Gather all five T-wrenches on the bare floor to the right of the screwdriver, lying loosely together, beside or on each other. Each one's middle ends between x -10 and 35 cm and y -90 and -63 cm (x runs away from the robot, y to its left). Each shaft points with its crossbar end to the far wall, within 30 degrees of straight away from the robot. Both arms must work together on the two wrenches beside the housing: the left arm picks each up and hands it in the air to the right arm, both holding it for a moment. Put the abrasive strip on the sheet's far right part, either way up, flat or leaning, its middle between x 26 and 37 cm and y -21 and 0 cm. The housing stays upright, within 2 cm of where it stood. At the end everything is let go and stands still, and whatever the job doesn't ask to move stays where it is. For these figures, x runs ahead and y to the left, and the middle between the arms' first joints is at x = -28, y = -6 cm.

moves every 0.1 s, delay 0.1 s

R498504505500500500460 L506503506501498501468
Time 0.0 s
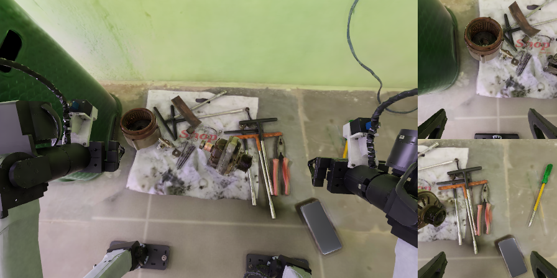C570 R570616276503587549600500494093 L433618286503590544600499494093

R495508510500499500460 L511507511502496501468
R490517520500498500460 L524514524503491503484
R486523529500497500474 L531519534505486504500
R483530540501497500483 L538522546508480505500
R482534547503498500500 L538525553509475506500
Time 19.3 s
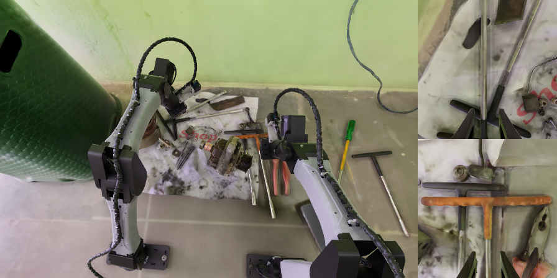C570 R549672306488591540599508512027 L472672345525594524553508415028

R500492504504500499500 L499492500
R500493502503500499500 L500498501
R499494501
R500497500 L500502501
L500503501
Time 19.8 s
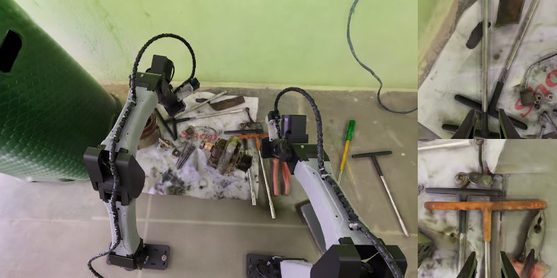C570 R549670308489589543599507512027 L471668344525593526553509416028

R500502499 L500503501
R500502499 L500503501
L500503500
L500504500
L500503500
L500504500
R499506503 L502509503
R498511507 L504514505
R496520514 L507524510
R494529518 L510534513
R494536519 L511540513
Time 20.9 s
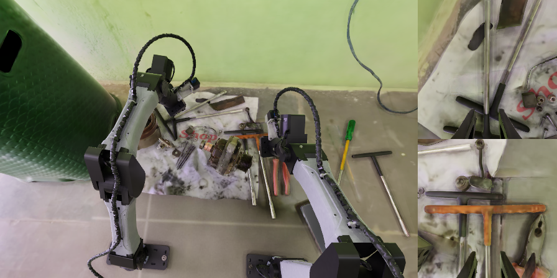C570 R548671309489589544599507512027 L472669346525593526553509416028

R495533519 L511540512
R497527517 L510534510
R498524515 L511530508
R499522511 L510529504
R499523507 L510530501
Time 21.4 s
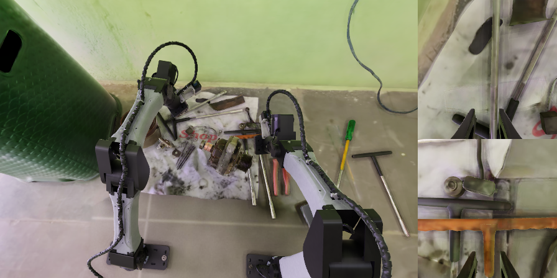C570 R547682314489589544599507512027 L472679350525593527554510416028

R499521503 L509529498497501501500
R499519502 L508527497497501501500
R499515502 L508523496497501501500
R499513501 L508519496
R499512500 L508518495
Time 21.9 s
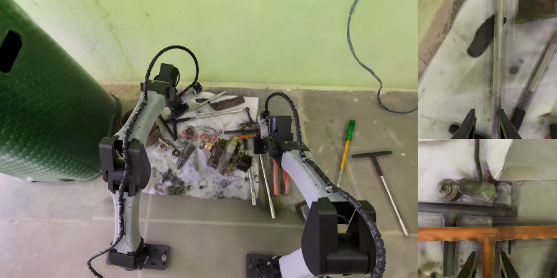C570 R546685316489588545599507512027 L473683351525593528554511416028

R499512499 L507518494497501500500
R499513498 L507518494497501500500
R499513498 L507518494496501500500
R499511498 L506517493496501501500
R500506498 L504516494496500501500
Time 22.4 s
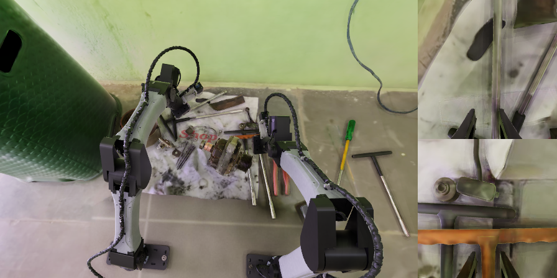C570 R546687316488589543599507512027 L474685351525593527553510416028

L501510496
hold
hold
R500500500500500500473 L500499501500500500472
R500500500500500500473 L499499501500500500472
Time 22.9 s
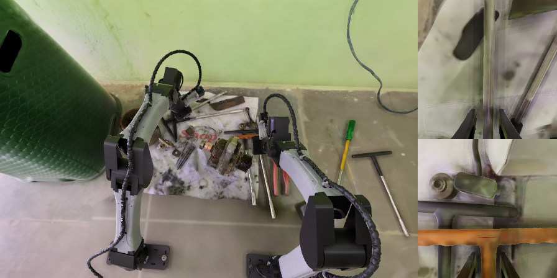C570 R546688316489589543599507512020 L475688350525594525553508416019

R500501499500499501488 L499498501501500500489
R499501499500499501488 L500498501501500500490
R499501499500499501488 L499498501500500500490
L499498501500500500490
R500495499 L503493504
R502489500 L507488507
R505477500 L511476509503500502490
R507465500 L513464507505500503490
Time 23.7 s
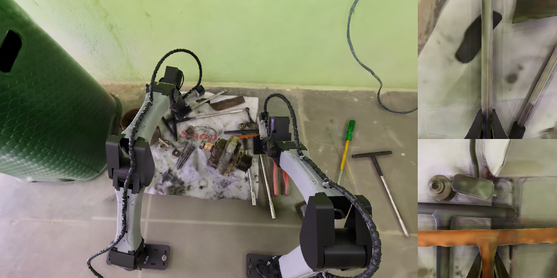C570 R547688316489589544599506511014 L475688351524594525553508416010

R509455501 L516451503510501505490
R510446504 L517441502516501507490
R510444505504501500490 L515438500518501508490
R509446506505500500490 L513429503521500507490
R506453507505500500490 L510430511522499504490
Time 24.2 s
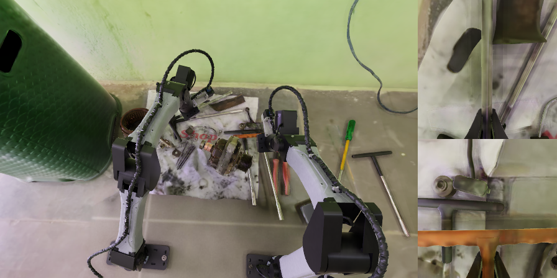C570 R549681315488591539599508512014 L482682348515595527549517415010

R505458507505500500490 L505438513520499502490
R503463506506500500490 L500453512515498500490
R503466507507500500490 L498462510511498499490
R503467508507500500490 L499465509510499499490
R503467509508500500490 L501465508510499498490
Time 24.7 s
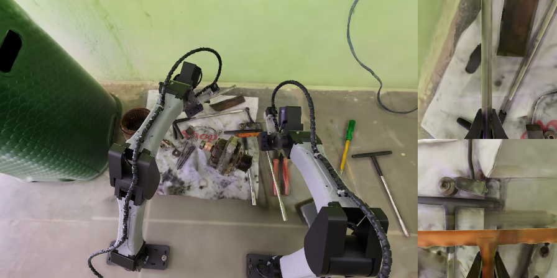C570 R550678314488592536599508512014 L483674349511592537548528417010

R503466510508500500490 L501465508510499498490
R502466511509500500490 L502465508509500497490
R502469511509500500490 L502465508509500497490
R501478508506500500490 L503470507508500497490
R500492503 L502480506506500498490
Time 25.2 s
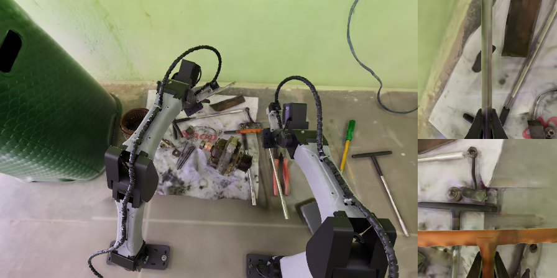C570 R551669317488589544599507513014 L483667350512590543549532419010

R500503500 L501493504
R500507498 L501502501
R500506498 L500506500
R500506499 L500506500
R500506499 L500506500
R500506499 L500506500
R500505499 L500505500
R500505499 L500505500
R500505499 L500505500
R500505499 L500505500
R500505499 L500505500
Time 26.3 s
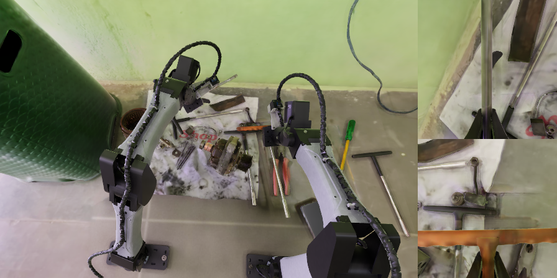C570 R551668317488589544599507513014 L484664351513588546549535420010

R500504499 L500505500
R500502499 L500505500
L500505500
L500503500
hold
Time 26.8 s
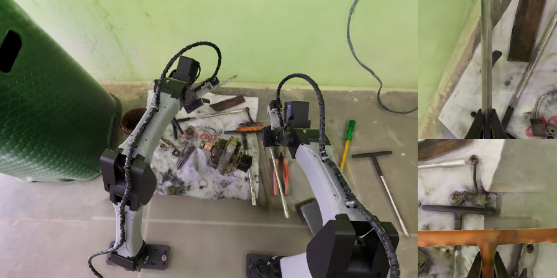C570 R551669317488589543599507513014 L484665351513588545549534420010

hold
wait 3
R509500498 L502493498502503499490
R518499496501500499490 L503486497505506498490
R537499491501500497490 L507472493510512496490
R550496488502500496490 L510456488515518493490
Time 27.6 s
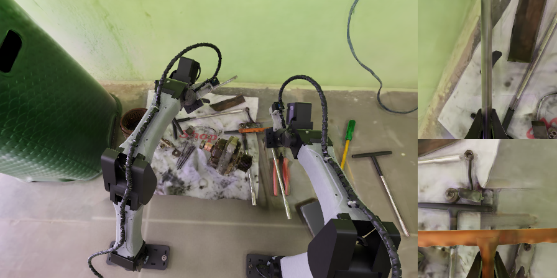C570 R554671315488590542599507511014 L484666351513588545548535419010

R562491485504499495490 L516436487522524490490
R568487483505498495490 L522421490528528487490
R569483483505497494490 L527422491530531485490
R568481483506495494490 L528431489530532486490
R566481483505494494490 L529442487529532486490
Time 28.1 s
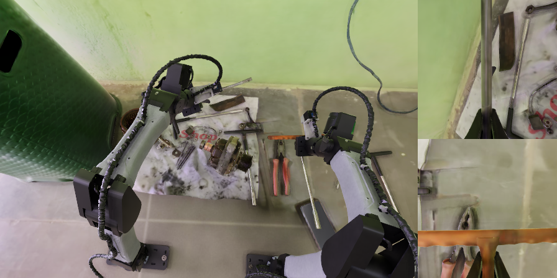C570 R583673308495591542600503505014 L490650345535576556529548417010

R566480485505494494490 L528447485529532487490
R567481487505494494490 L529447483530532486490
R567488487504494494490 L530444482531532486490
R566494485502494495490 L531442480532533485490
R566495484501494496490 L532441478533533485490
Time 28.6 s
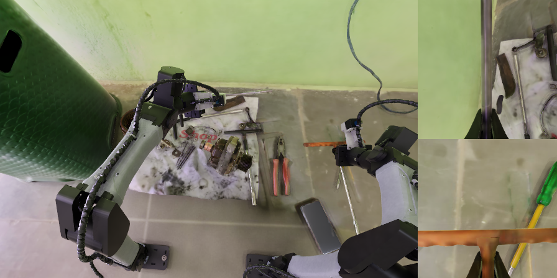C570 R617670299503589546600495504014 L501639339566552555507568427010

R566493485501494496490 L532444475533533485490
R567491485502494496490 L532447472532533485490
R565492484502495496490 L533449469532534485490
R564493484502495496490 L533452467532534485490
R559497486501495497490 L534458466532534486490
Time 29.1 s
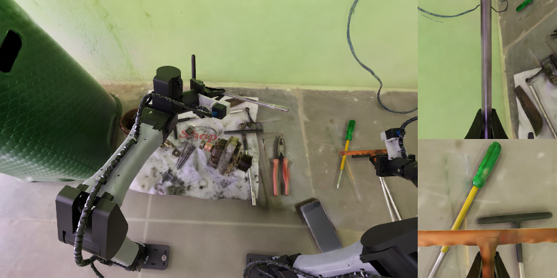C570 R645669293509588547599489503014 L511627335586528542498585447010

R555501488501495498490 L535467464530534487490
R541511495501495499490 L534476466528533488490
R529520500500496500490 L531477468527532489490
R514525505500496502490 L526473471526528489490
R507525510501496502490 L521470473525525489490
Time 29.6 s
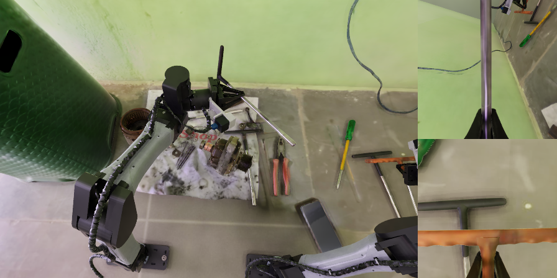C570 R668675288512587547599484504014 L524620326599506513497597475010

R503520510502497501490 L516473475522521491490
R504515511502497499490 L513479478518518493490
R505509511503498498490 L508486483513514495490
R504508510503498498490 L505491487509511496490
R501504509502498499490 L502494491506507498490
